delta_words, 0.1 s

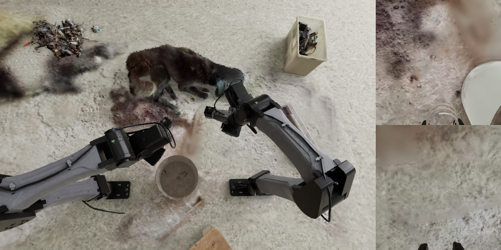R 182 684 247, -12 98 12, 35 -7 93, 23. L -90 638 148, 19 94 28, 80 2 -60, 21. Camera 818, 4 94 34, 100 -4 0

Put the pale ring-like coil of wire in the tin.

R right 2 up 5 away 28 tipaway 2 ccw 5 close 1 L right 25 up 6 near 12 tipaway 2 cw 2 tipright 2 close 4
